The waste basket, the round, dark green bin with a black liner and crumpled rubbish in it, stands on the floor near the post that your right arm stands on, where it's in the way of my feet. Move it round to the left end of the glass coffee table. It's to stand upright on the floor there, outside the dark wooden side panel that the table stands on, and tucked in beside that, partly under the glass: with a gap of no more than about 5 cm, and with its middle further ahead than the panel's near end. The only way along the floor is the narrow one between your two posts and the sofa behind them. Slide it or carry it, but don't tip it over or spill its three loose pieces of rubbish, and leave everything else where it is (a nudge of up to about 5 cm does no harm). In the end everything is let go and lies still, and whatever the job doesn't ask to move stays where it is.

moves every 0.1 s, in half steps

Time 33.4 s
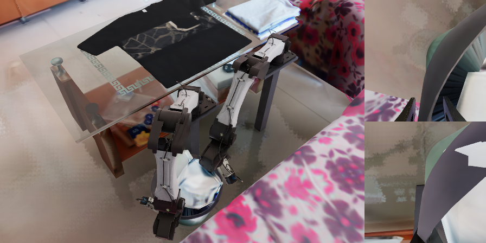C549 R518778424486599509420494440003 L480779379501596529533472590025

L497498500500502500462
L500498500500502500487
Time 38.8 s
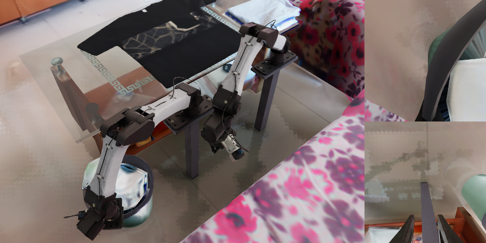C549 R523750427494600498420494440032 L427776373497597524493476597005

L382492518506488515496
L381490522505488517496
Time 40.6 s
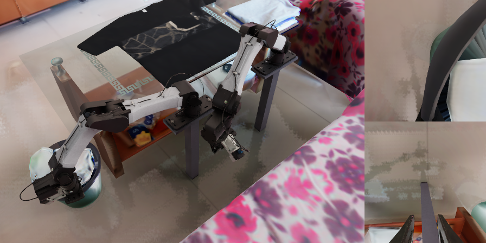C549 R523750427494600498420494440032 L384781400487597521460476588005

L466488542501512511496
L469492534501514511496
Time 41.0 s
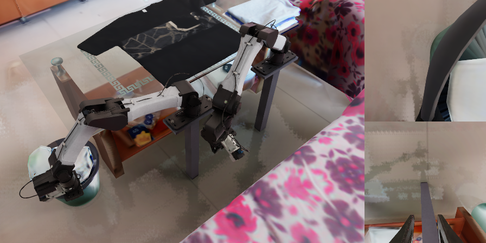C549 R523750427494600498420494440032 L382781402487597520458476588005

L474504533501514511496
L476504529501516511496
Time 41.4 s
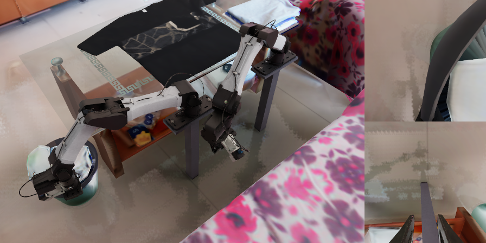C549 R523750427494600498420494440032 L381782403486597520458476588004

L483502525502516510496
L483502525502516510496
L483502525502516510496
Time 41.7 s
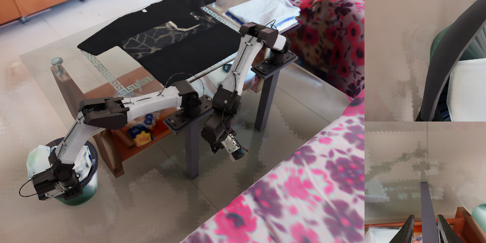C549 R523750427494600498420494440032 L381782403485597520459476588004

L484502523504516508496
L489500520503514505496
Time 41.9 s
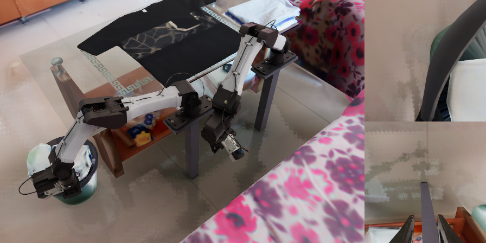C549 R523750427494600498420494440032 L380782405485597520462476589004

L494500513503510505496
L497500507505506504496
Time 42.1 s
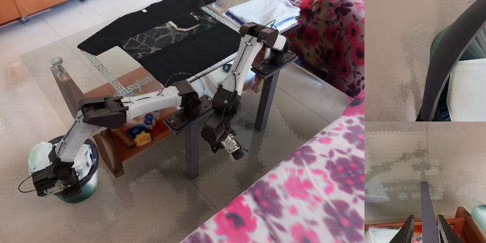C549 R523750427494600498420494440032 L380782406485597520465475590004

L499500504
hold
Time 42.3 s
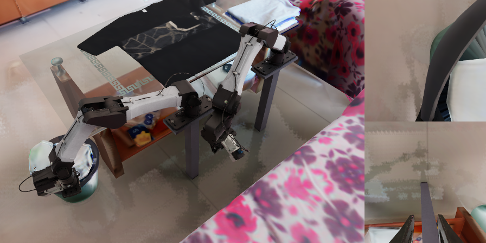C549 R523750427494600498420494440032 L379782406484597521466475590004

hold
hold
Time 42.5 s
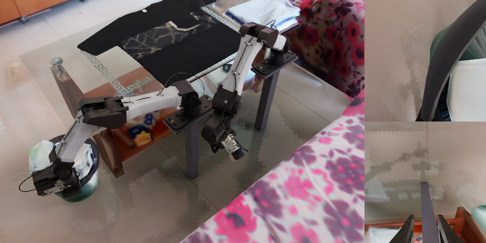C549 R523750427494600498420494440032 L379782406484596522466474590004

hold
hold
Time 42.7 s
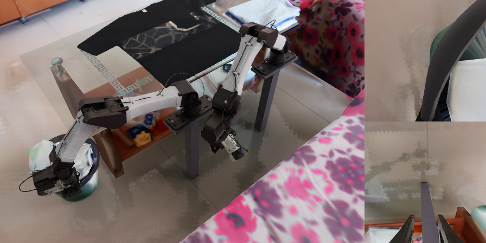C549 R523750427494600498420494440032 L379782407484596522466474590004

L497496497
L497496495
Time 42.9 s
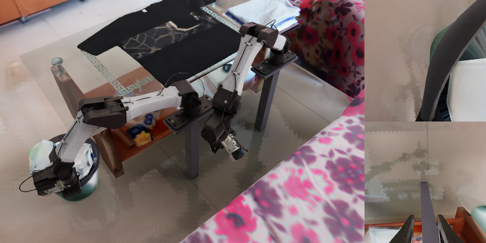C549 R523750427494600498420494440032 L379782407484596522466473590004

L497496495
L495496493
L495496493
L495496496
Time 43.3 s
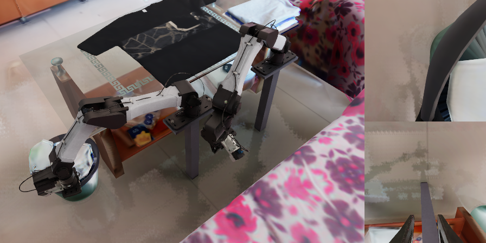C549 R523750427494600498420494440032 L379782407484596522466473590004

L495496496
L495496496
L495496496
L497496497
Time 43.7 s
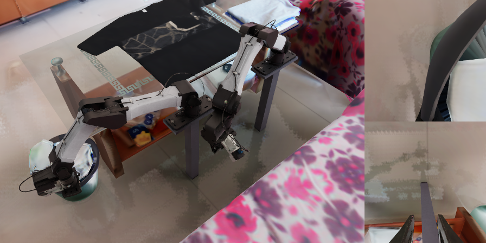C549 R523750427494600498420494440032 L379782407484596523466473590004

L493496502499498502526
L492498509499498502526
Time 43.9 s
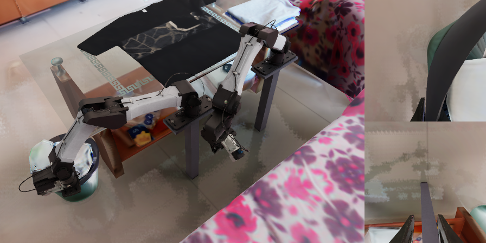C549 R523750427494600498420494440032 L378782408482595526466469589020

L497496507496498499516
L500496503488500496500
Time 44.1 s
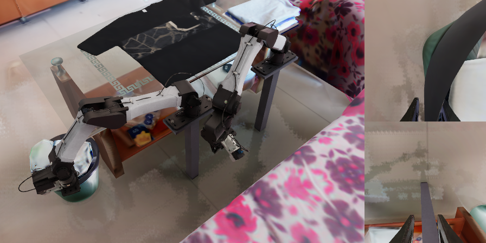C549 R523750427494600498420494440032 L377781410481594528466467588029

L507470495487500494500
L511442483485500493500
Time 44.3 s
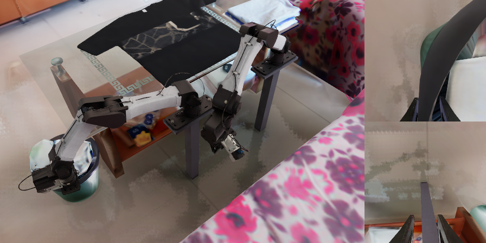C549 R523750427494600498420494440032 L378781411481594529466466588029

L515398466484500495500
L513362449483500496500
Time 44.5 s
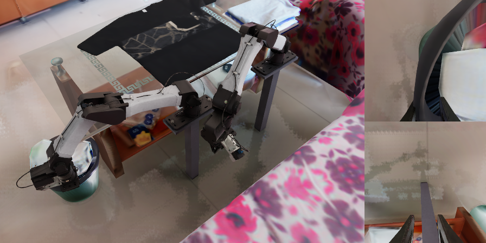C549 R523750427494600498420494440032 L378774411483594530465466587029

L516348433481500498500
L526352418482502500500
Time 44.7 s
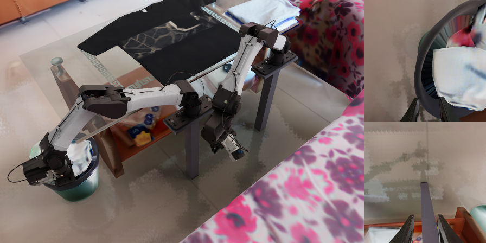C549 R523750427494600498420494440032 L378761408482594530465466587029

L532384410483502499500
L532408410481504498500
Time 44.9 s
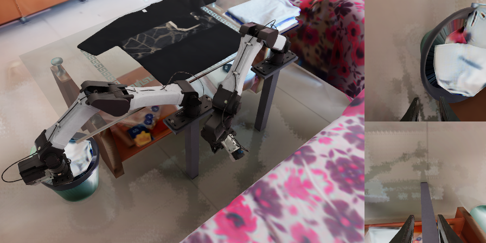C549 R523750427494600498420494440032 L381753403482594530464465586029

L520442431480506499500
L511462455479506501500
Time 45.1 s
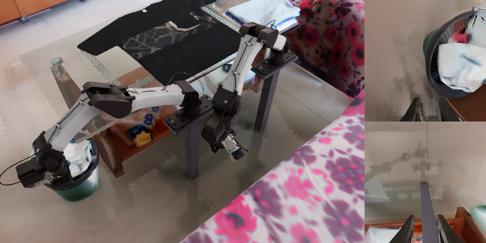C549 R523750427494600498420494440032 L382750400482594530464465587029

L508474468480506499500
L510476472481506498500
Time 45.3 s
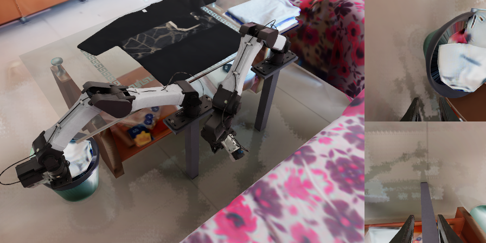C549 R523750427494600498420494440032 L381749399482594530464465587029

L511478473483504496500
L511478473483504496500
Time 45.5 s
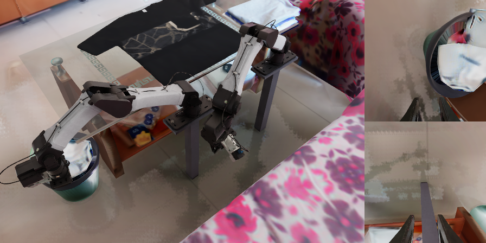C549 R523750427494600498420494440032 L381748399481594529466466587029

L510482475483502496500
L513494477485502493500
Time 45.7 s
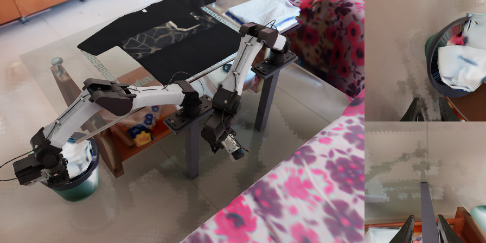C549 R523750427494600497420494440032 L380745398480594526467469589029

L517508485489500491500
L518518491494500492500
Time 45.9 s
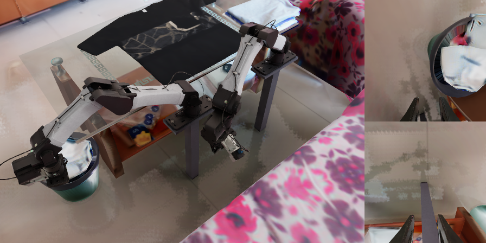C549 R523750427494600497420494440032 L381745397481595523467472590029

L514516496498500493500
L507508498
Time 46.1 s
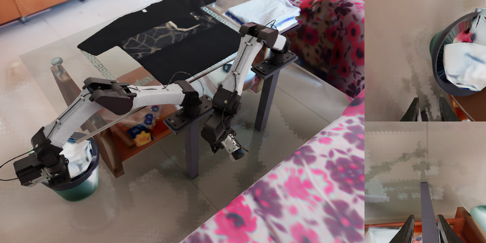C549 R523750427494600497420494440032 L382746396483596522466473590029

L501504498
hold
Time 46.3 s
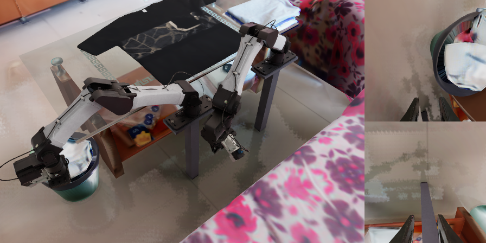C549 R523750427494600497420494440032 L383746396483596522466474590029

hold
hold
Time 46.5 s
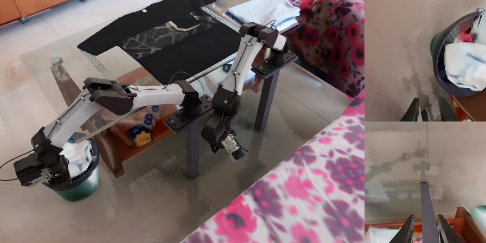C549 R523750427494600497420494440032 L383746396483596522466474590029

hold
hold
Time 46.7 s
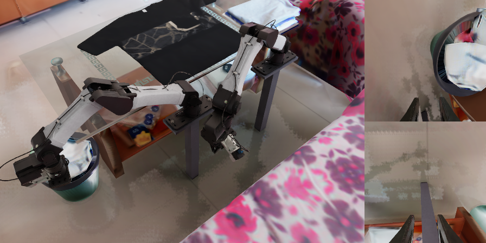C549 R523750427494600497420494440032 L383746396483596522466474590029

hold
hold
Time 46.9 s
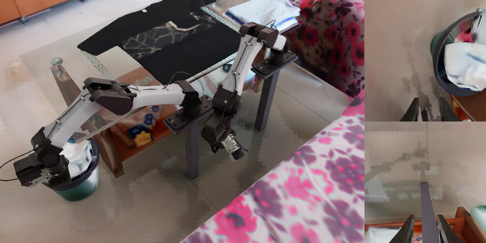C549 R523750427494600497420494440032 L383746396483596522466474590029

hold
hold
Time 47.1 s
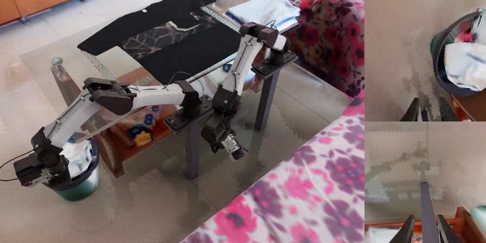C549 R523750427494600497420494440032 L383746396483596522466474590029

hold
hold
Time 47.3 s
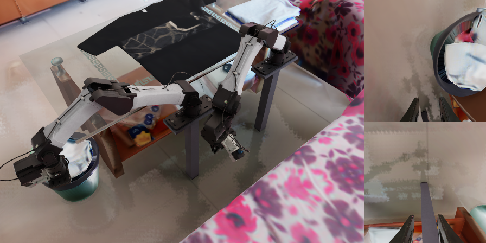C549 R523750427494600497420494440032 L383746396483596522466474590029

done
